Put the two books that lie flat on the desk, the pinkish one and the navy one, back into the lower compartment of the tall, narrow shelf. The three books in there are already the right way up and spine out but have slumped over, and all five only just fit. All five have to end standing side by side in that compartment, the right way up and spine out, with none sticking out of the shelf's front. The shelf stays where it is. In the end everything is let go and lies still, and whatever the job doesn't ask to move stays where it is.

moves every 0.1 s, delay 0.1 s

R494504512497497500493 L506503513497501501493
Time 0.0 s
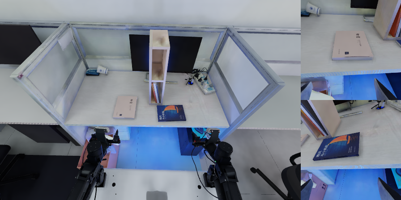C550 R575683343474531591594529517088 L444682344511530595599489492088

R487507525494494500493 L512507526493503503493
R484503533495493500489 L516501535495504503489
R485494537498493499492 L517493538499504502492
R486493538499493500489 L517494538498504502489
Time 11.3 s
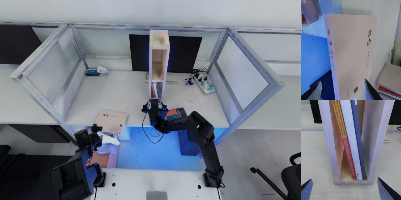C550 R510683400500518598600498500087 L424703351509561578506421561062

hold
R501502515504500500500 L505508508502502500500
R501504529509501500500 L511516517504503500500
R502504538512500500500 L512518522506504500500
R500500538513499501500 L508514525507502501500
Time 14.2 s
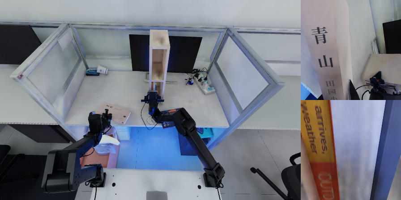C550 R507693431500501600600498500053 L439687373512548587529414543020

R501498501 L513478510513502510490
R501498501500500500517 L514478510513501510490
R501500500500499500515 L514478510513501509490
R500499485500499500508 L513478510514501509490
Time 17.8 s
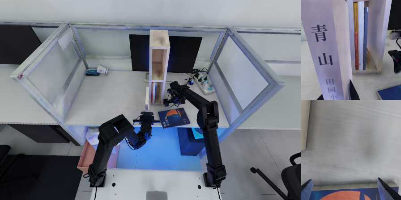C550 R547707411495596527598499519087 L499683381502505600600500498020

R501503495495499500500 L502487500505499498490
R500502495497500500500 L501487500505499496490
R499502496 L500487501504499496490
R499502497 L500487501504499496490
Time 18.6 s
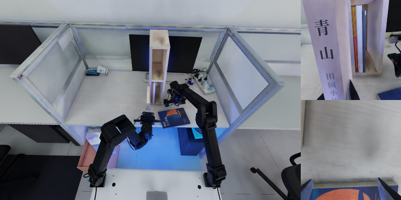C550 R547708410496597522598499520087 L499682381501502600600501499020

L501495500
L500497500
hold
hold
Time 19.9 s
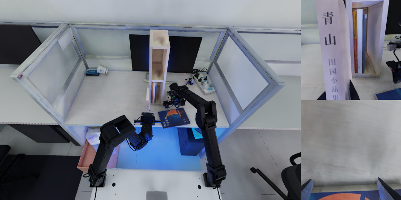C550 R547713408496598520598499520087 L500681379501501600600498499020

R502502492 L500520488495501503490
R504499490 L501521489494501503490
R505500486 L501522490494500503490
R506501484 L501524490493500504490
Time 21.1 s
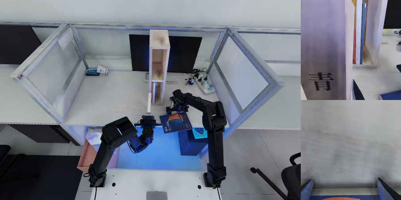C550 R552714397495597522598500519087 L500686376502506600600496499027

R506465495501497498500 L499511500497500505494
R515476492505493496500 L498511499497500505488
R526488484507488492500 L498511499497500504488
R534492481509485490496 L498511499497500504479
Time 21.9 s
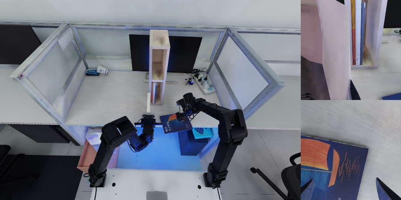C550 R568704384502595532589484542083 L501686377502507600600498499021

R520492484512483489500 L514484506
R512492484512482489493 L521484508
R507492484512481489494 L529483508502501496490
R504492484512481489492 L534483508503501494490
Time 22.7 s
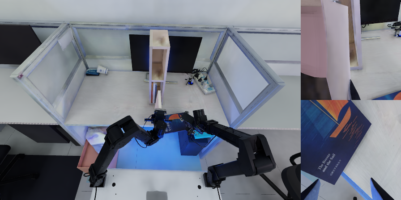C550 R576702366504583556556452567067 L517685382503513599600504497021

R492496488512481489500 L505482518504498494490
R486497490512482489500 L502482521504499493490
R482498491512482489500 L501481524505499493490
R479498492513483489500 L503481525505500494490
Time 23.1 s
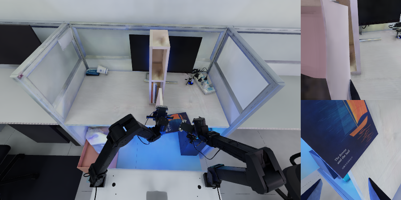C550 R572702360499575566533438571062 L519685389501513599600504498021

R478499492513483489500 L504481526505500494490
R477499493513483489500 L504481531504500494490
R477498494513483489500 L504483536504501494490
R477498494513483490500 L503490542503502495490
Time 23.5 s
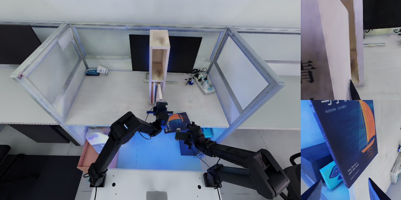C550 R563704355491567574507426567062 L519682398498510599600502502021

R478498494512485491500 L502497540501503496490
R485496497509490493500 L503504526499504499490
R494494501506496497500 L502509521498504500490
R499495503503500499500 L498509524499503500490
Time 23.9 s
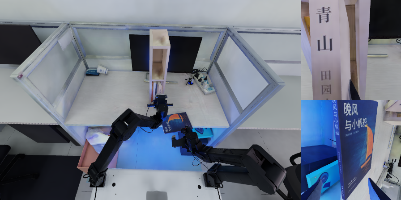C550 R556705351484560578488420559062 L519678408497507600600498503021

R500497503 L496509526499503499490
R501497503 L492510523
R500500500500500500500 L500500500500500500490
R500500500 L500500500
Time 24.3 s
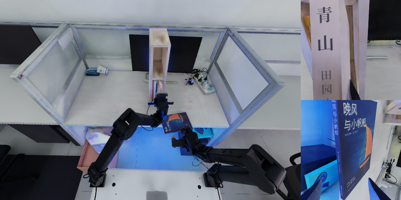C550 R556705352484560579488420558062 L520678411497506600600498503021

L499500502
hold
hold
hold
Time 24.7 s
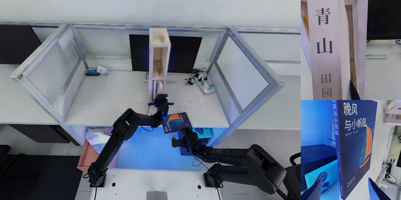C550 R556705352484560579488420558062 L521678411497506600600499503021

hold
hold
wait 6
L501497495502499500490
L502493491505499500490
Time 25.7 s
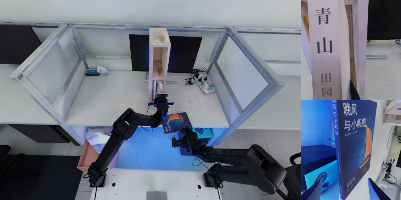C550 R556705352484560579488420558062 L520678411498506600600498503021

L502490488507498500490
L502486487509497500490
L501484487511497499490
L500481488512497498490
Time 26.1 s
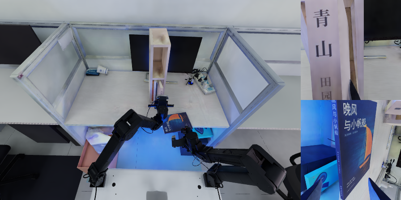C550 R556705352484560579488420558062 L521679408498501600600501502021

L500479489512497496490
L499477490512497495490
L499475490513498495490
L500473489514499494490
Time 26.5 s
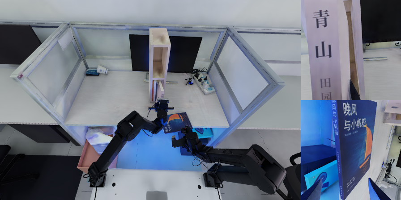C550 R556705352484560579488420558062 L521680405497494600600504503021

L500473490513498494490
L500474493511499493490
L500475495508499493490
L500475496507499493490
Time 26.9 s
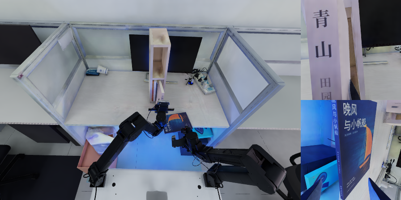C550 R556705352484560579488420558062 L521679403497488599600504504021

L501476497507499493490
L500476497507499493490
L500476496507499493490
L500480497506500494490
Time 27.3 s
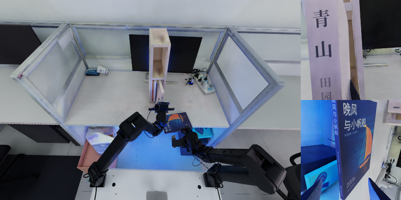C550 R556705352484560579488420558062 L521678403496486599600503504021

L501485498504500496490
L501490499502500498490
L501494499
L501497499
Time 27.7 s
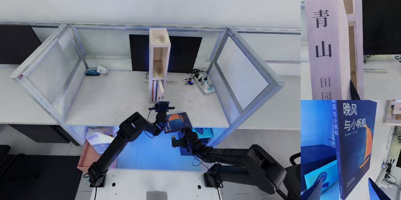C550 R556705352484560579488420558062 L521674402495483598600499505021

hold
hold
L500501507501501500490
L500502513503501500490
L501505520503501501490
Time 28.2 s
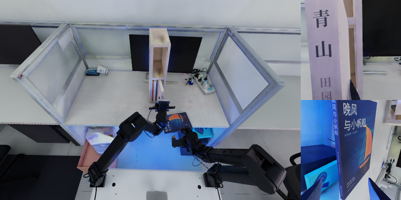C550 R556705352484560579488420558062 L522673403495481598600497505021

L500508523503502502490
L500508525502502502490
L502507526502502502490
L502507526
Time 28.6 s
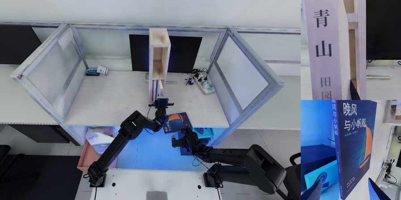C550 R556705352484560579488420558062 L520674411494478597600498505021

L502507526502502501490
L502508522
L501509518
L501511509497502501490
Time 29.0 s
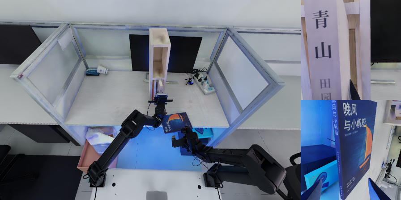C550 R556705352484560579488420558062 L520675420494475597600498506021

L502514502494502501490
L502516497492502501490
L501513495491501500490
L499510501493500500490
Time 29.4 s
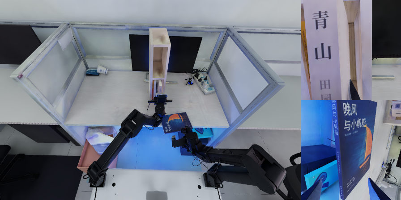C550 R556705352484560579488420558062 L520678421496481598600498504021

L499511506495500501490
L498511510497500501490
L497511512497500502490
L498512508497500502516
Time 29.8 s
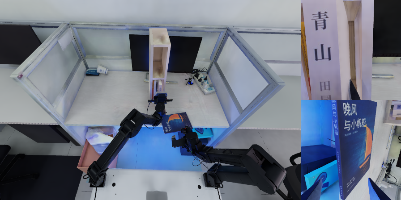C550 R556705352484560579488420558062 L520678422496483599600497504021

L499513504497500502516
L499513502497500502513
L496516502496499502500
L497522493494499503500
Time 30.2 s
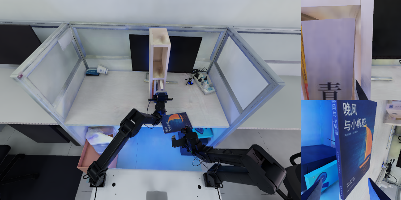C550 R556705352484560579488420558062 L520676423497482598600496503035

L498526482491499503500
L500524474491499502500
L502518473492499501500
L499516483494499501500
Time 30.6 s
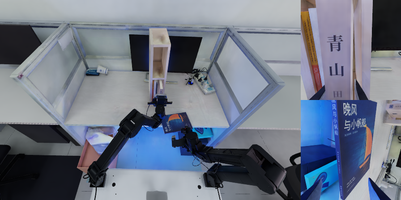C550 R556705352484560579488420558062 L520681417497489599600498503035

L497516486494499501500
L496516486494498502500
L498515484494499502500
L500514487494499502500
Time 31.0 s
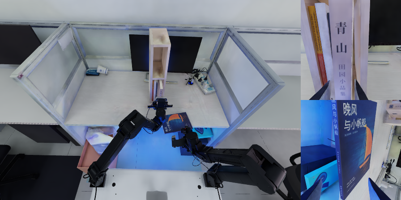C550 R556705352484560579488420558062 L520683411497493600600497503035

L498513490495499502500
L497514491495498502500
L497514491495498503500
L498513491495499503500
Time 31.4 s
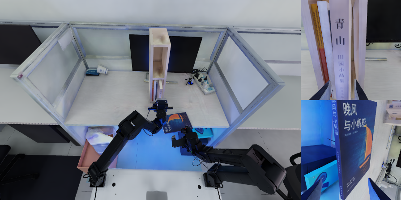C550 R556705352484560579488420558062 L520684407497495600600496503035

L498513491495499503500
L498514492495499503500
L498513495496499503500
L497512498496499503500
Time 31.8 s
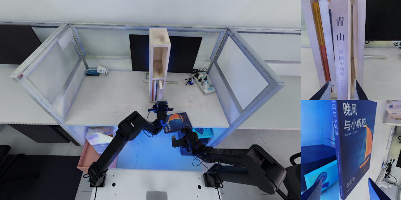C550 R556705352484560579488420558062 L521684405497497600600496502035

L497512499497498503500
L497512499497498503500
L497511499497498503500
L498511499497499503500
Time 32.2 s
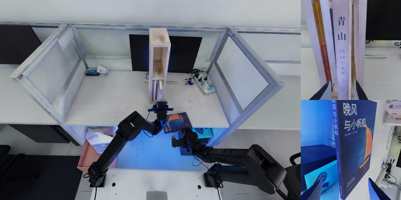C550 R556705352484560579488420558062 L520685405496498600600496504035

L499509499498500502500
L500506499
L500503499
hold
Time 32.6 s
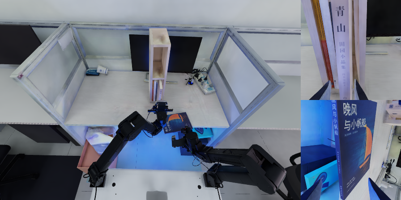C550 R556705352484560579488420558062 L520687404496499600600498504035

hold
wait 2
L500501500500500500483
L501502501500499500483
L501503501500499500472
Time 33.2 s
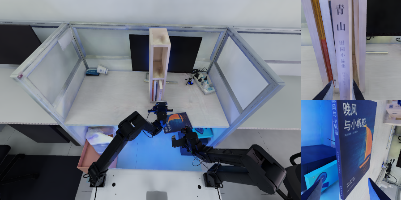C550 R556705352484560579488420558062 L520687404496500600600499504024

L501502501500499500480
L501501505500500500492
L500500510
L499500516
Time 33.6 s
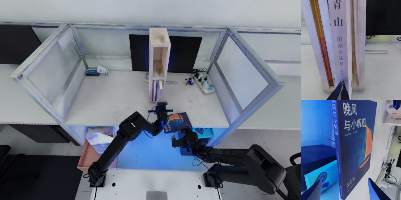C550 R556705352484560579488420558062 L521688405495500600600499505000

L499500521
L498500524
L496500525
L496500525
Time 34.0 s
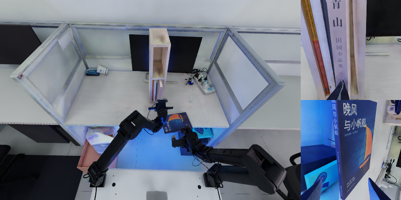C550 R556705352484560579488420558062 L521688412496500600600498504000

L497500525
L497500523
L496500523
L497500519
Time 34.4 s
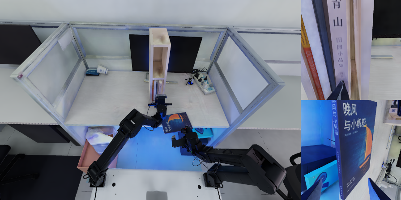C550 R556705352484560579488420558062 L520688420496500600600498504000

L497500517
L498500511
L498501506
L496500496500500500520
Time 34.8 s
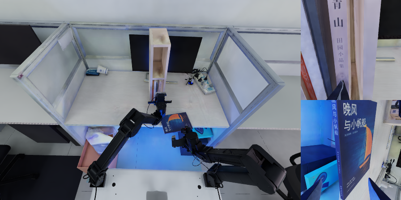C550 R556705352484560579488420558062 L520688424496500600600498504000

L494501488500500500520
L493497489501500500531
L495487493503500498519
L494487498503500498526
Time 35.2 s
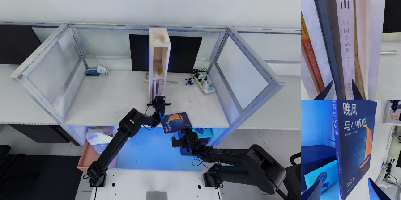C550 R556705352484560579488420558062 L518692421496502600600501504030

L493490499502500498517
L493491500502500499526
L493490501502500499518
L494490500502500498526
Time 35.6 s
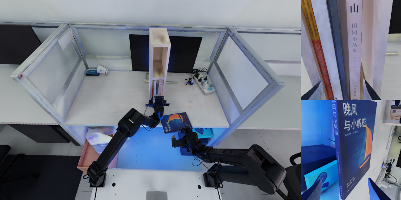C550 R556705352484560579488420558062 L516691420495502600600500505062

L494490500502500498517
L495491505502500499513
L496491511502501499505
L497491516
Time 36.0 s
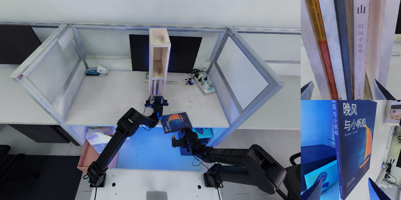C550 R556705352484560579488420558062 L514690420495501600600500505086

L497494519
L497499521
L497500521
L499500513500501500471
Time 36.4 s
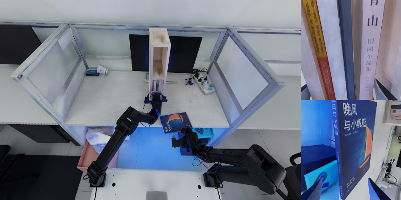C550 R556705352484560579488420558062 L512688427495500600600499505087

L500499506500500500471
L500499502500500500482
L501499502500500500487
L500499502500501500487
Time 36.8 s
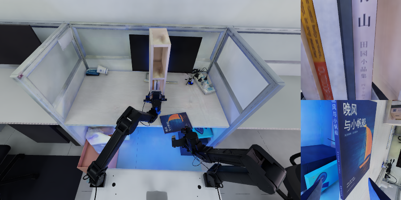C550 R556705352484560579488420558062 L512689429495500600600499505071

L500499502500501500487
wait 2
L500499497
L499499492500503500490
L498499488500504500490
L498500485501504500490
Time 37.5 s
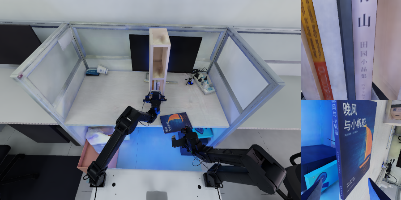C550 R556705352484560579488420558062 L511689428498500600600499502072

L499500484501503500490
L500499483500503500490
L501499487
L503499491
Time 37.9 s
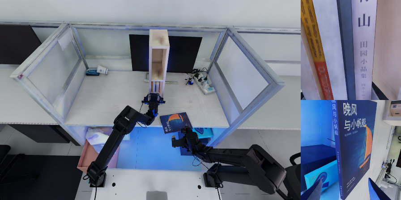C550 R556705352484560579488420558062 L510689424503500600600499497072

L503499495500500500514
L503499495500500500510
L503499496501500499506
L499497499
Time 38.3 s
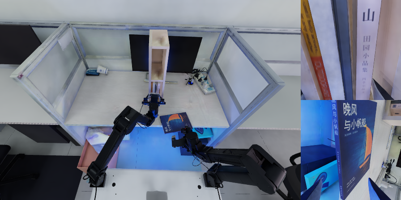C550 R556705352484560579488420558062 L511689423503501600600500497081

L498495488
L498495477
L499492471
L499486471502499498500
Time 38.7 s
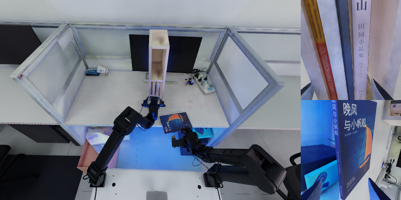C550 R556705352484560579488420558062 L510691417504502600600500496081

L497488482502498498500
L495489485502498499500
L493490484
L493489483
